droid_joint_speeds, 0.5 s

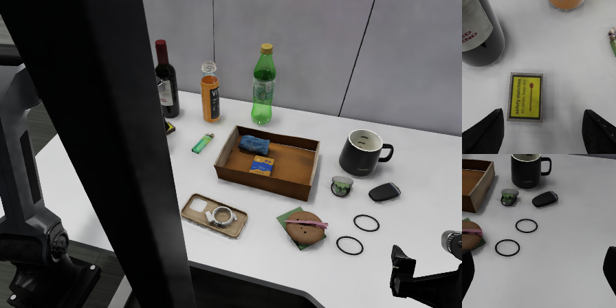R joints 5 1 -23 -1 58 -5, 118 -301 219, 86 7 -51, 11 -99 4, 99. L joints 8 112 -68 -44 29 75, 451 310 65, 47 -26 -85, -49 -87 -1, 60. Camera -183 -91 653, 68 20 -70, 29 -96 0

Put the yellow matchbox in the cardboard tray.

[0.00, 0.00, 0.00, 0.00, 0.00, 0.00, 0.00, 0.09, 0.05, -0.01, -0.15, 0.02, 0.25, 0.40]
